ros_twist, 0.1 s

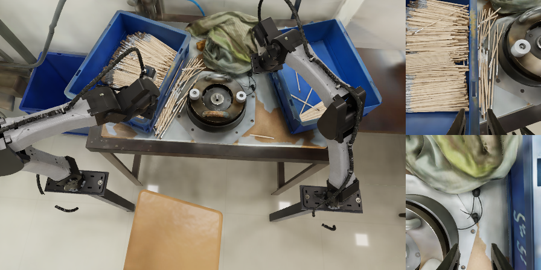R 426 -174 129, 32 9 -94, 23 -97 -2, 36. L 247 192 180, 61 -16 -78, -31 -95 -5, 25. Camera -173 1 992, 36 1 -93, 7 -100 1

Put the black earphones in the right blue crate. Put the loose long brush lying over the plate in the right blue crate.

right_twist: {linear: {x: 0.034, y: 0.006, z: -0.163}, angular: {x: 0.00, y: 0.06, z: 0.06}}
right_gripper: {position: 0.036}
left_twist: {linear: {x: 0.028, y: -0.181, z: -0.185}, angular: {x: 0.01, y: -0.19, z: -0.20}}
left_gripper: {position: 0.014}
